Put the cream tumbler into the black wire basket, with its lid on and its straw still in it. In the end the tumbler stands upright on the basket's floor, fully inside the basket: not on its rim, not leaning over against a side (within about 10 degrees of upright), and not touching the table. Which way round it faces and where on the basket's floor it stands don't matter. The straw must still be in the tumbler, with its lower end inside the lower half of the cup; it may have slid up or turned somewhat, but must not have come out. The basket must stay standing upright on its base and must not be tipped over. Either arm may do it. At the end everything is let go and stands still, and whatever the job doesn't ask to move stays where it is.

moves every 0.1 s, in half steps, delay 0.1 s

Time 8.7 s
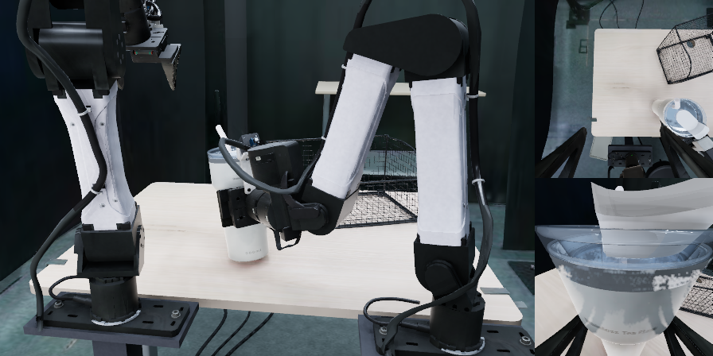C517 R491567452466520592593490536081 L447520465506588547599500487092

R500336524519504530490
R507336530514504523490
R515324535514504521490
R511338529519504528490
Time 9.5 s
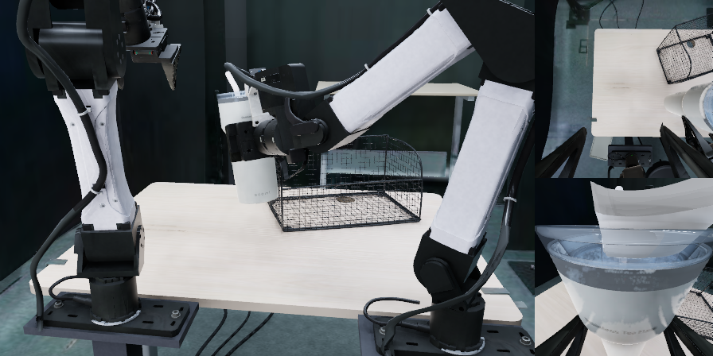C517 R495541461470521593594491533081 L447520465506588547599500487092

R525338534518502523490
R525358528518502523490
R515374511522502524490
R506398495520498522490
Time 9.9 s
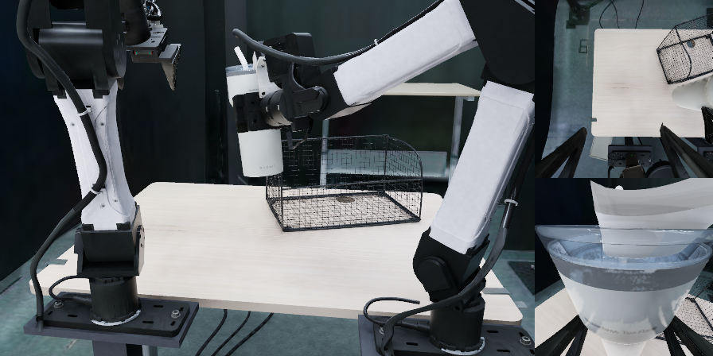C517 R498532468471520593595493531081 L447520465506588547599500487092

R505410494518498519490
R507410493518500519490
R507410493518502519490
R510418495518502517490
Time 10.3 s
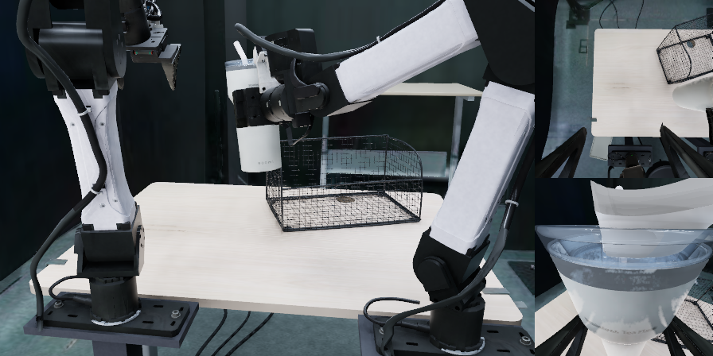C517 R497528467469518593595495532081 L447520465506588547599500487092

R508442497513502513490
R504476500506502505490
hold
R500508502
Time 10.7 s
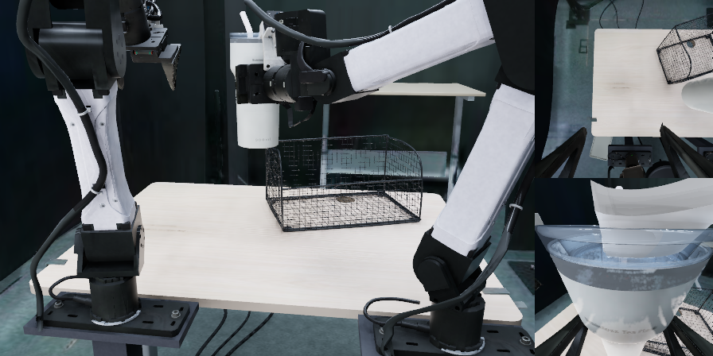C517 R498518467468509594595500532081 L447520465506588547599500487092

R500508502
R500508502
R498508500
R498508500
R498508500
R498508500
R498508500
R498508500
R514506525498502498490
R531502552498504498490
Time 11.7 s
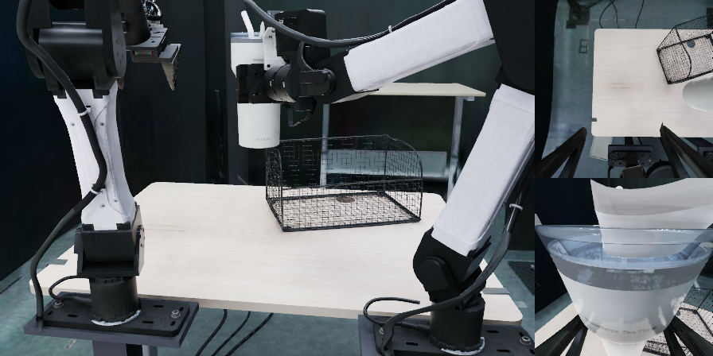C517 R499518467469509595595499531081 L447520465506588547599500487092

R528500546
R526490550500500502490
R527482554502498504490
R532482565502498504490
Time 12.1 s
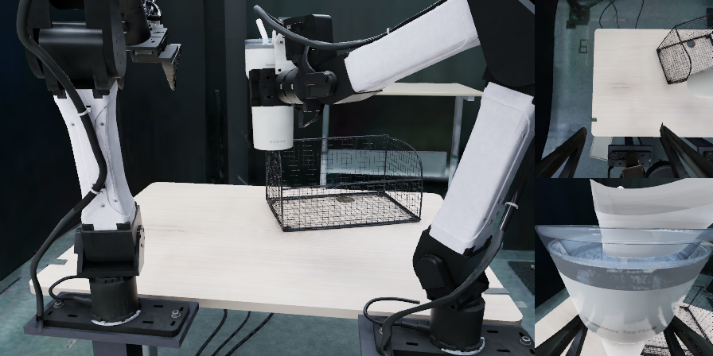C517 R505521475475511596597498526081 L447520465506588547599500487092

R536488569502500502490
R534494569502498502490
R530494568502498502490
R530502568
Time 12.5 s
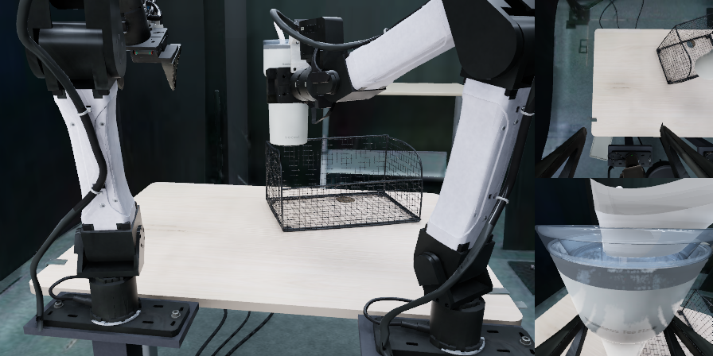C517 R514522487480512597598499521081 L447520465506588547599500487092

R530506566504496502490
R530510566504496502490
R527522562502498502490
R527530560
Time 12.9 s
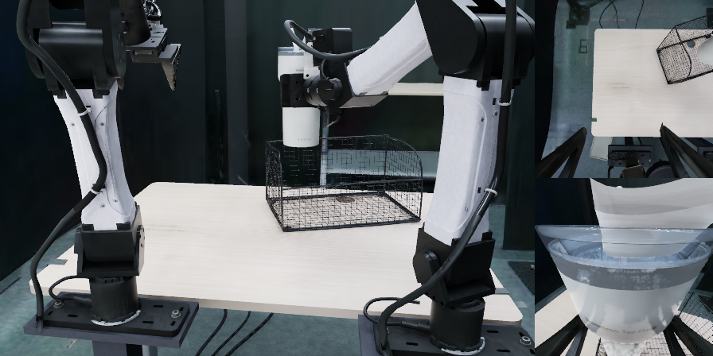C517 R521526499483511598598499517081 L447520465506588547599500487092

R525534556502496502490
R520544550500496500490
R516552547
R512554541502496500490
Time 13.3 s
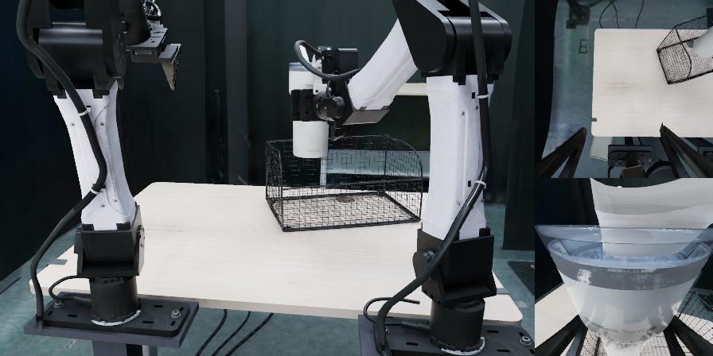C517 R527535508485512598599500515081 L447520465506588547599500487092

R509564533
R506574526
R506584520
R503598510492496499490
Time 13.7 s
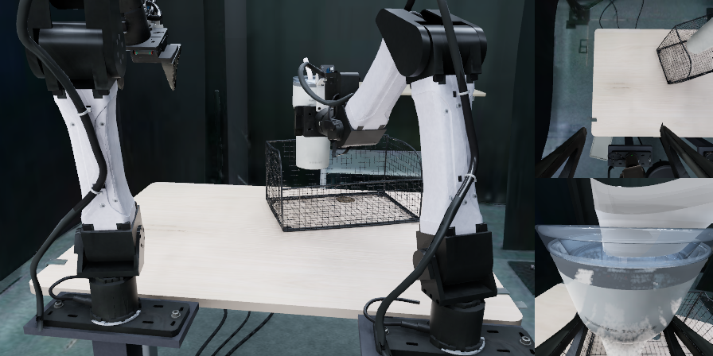C517 R529543514485507599599500515081 L447520465506588547599500487092

R502604502490496499490
R502598496490496499490
R501586494490496499490
R501564492490496499490
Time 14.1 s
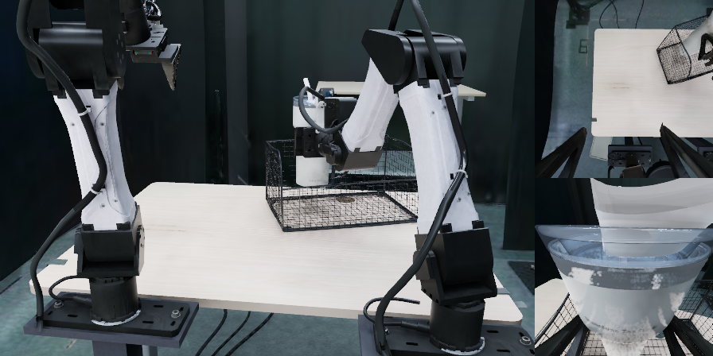C517 R530555516485508599599500515081 L447520465506588547599500487092

R501554492492496499490
R501546490494496501490
R501548490494496499490
R503552490492496499490
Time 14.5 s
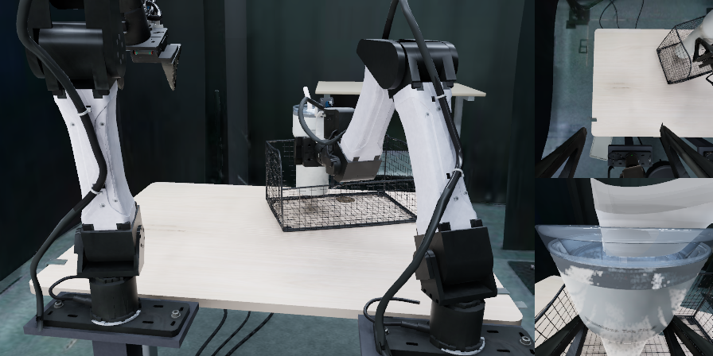C517 R530559517485508599599500515081 L447520465506588547599500487092

R503552490492496499490
R503548490492496499490
R501546488492496499490
R501542488492496499490
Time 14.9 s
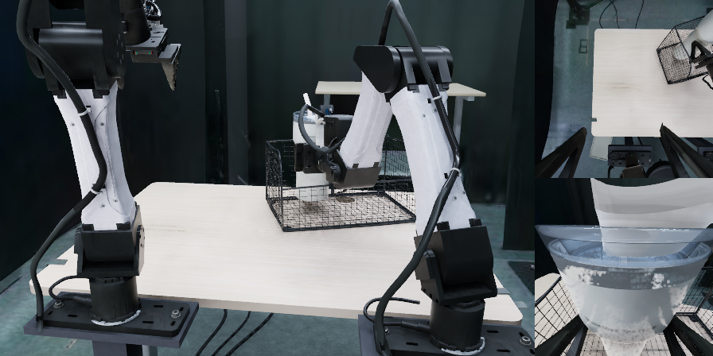C517 R530563517485508599599500515081 L447520465506588547599500487092

R501538488492496499490
R501534488492496499490
R501530488492496499490
R501528488492496499490
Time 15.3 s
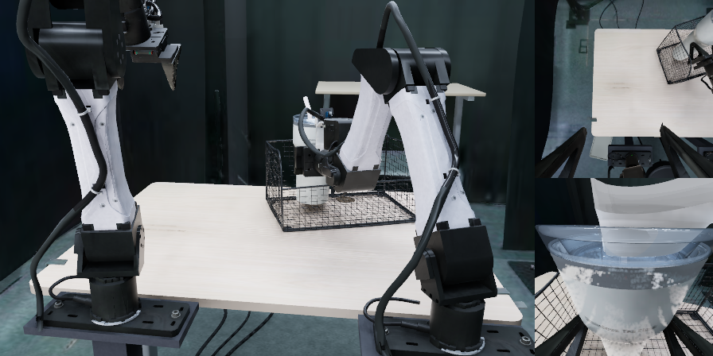C517 R530565517485508599599500515081 L447520465506588547599500487092

R501528488494496499490
R501522490494496501490
R499514494
R500508498
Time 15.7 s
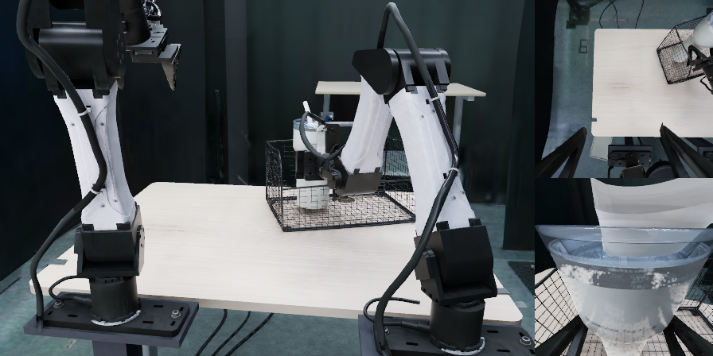C517 R530567516484510598599500516081 L447520465506588547599500487092

R500508498
R500508498
R498508496
R498508496
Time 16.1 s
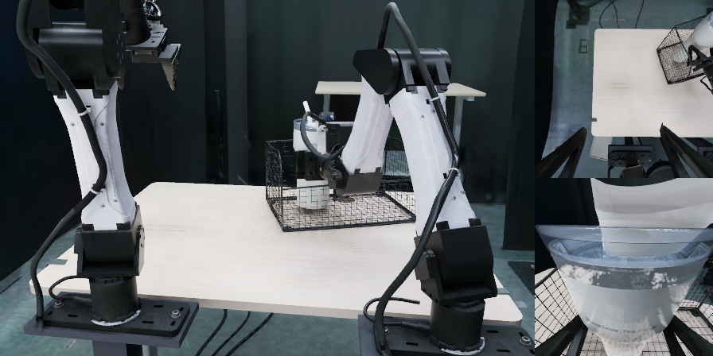C517 R530567516484510598599500516081 L447520465506588547599500487092

R500508498
R498506498
R500506498
R500506498
R500506498
R500506498
R500506498
R500506498
R500504498
R500504498
R500504498
R500504498498500500514
R500504498498500500512
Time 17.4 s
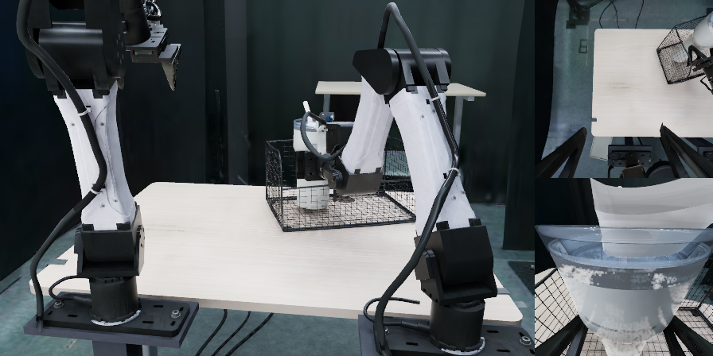C517 R530567516484510598599500516081 L447520465506588547599500487092

R500504498498500500510
hold
hold
hold
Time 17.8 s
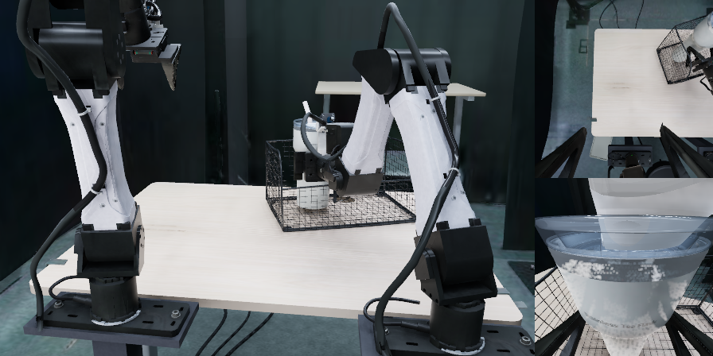C517 R530568515483511598599501517091 L447520465506588547599500487092

R500492496
R501486490
R503484484498502498500
R504480482498500498500
R504476482500500498500
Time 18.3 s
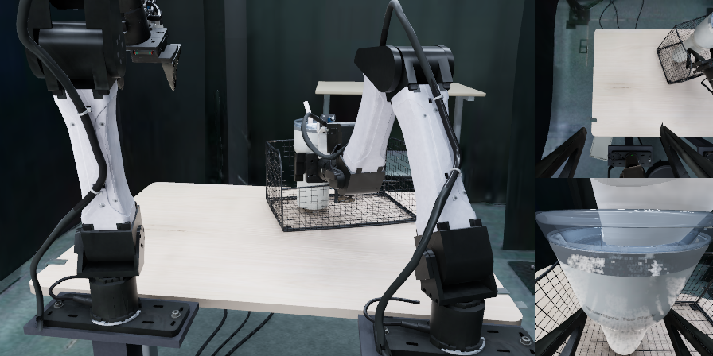C517 R531569513483515598599501517091 L447520465506588547599500487092

R505470484502500498500
R503456484502502500500
R502444482
R504414478506502501500
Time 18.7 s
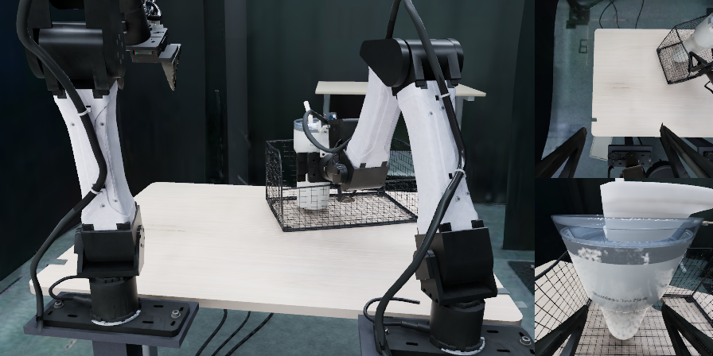C517 R531568510484519597599500517091 L447520465506588547599500487092

R506396473506502499500
R507374465506502499500
R506364455504502502500
R507360447502502500500
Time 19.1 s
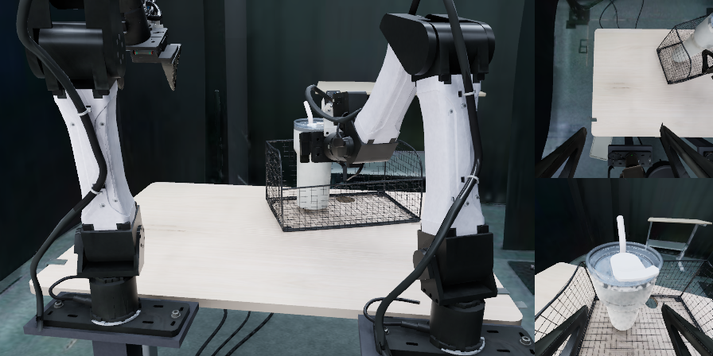C517 R533555504484523596599500517091 L447520465506588547599500487092

R507354443500502500500
R501380468506502501500
R496402496516502505500
R495444508514502503500
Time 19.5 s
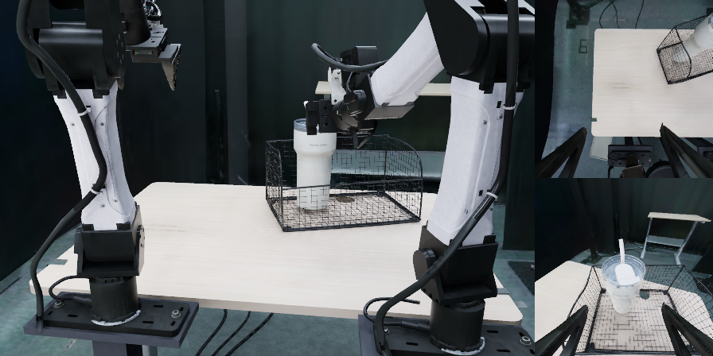C517 R535540495484529594599500517091 L447520465506588547599500487092

R495470508508502501500
R495472508508502501500
R495472508508502501500
R495472508506502501500
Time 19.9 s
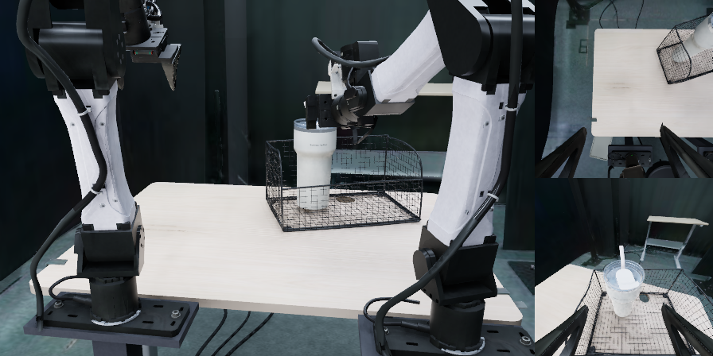C517 R534538495484527595599500517091 L447520465506588547599500487092

R499476508506502501500
R499486506
hold
hold
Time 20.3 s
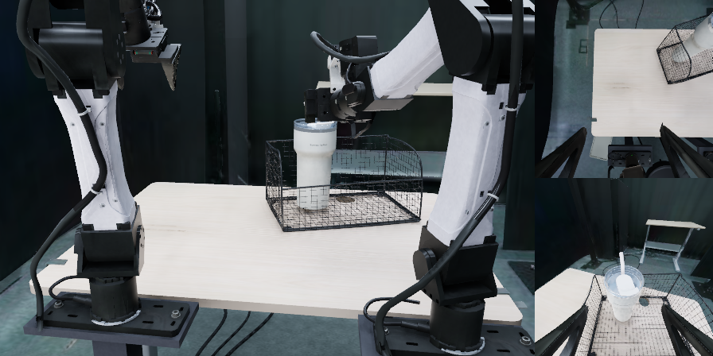C517 R534535495485525596599500516091 L447520465506588547599500487092

hold
hold
hold
hold
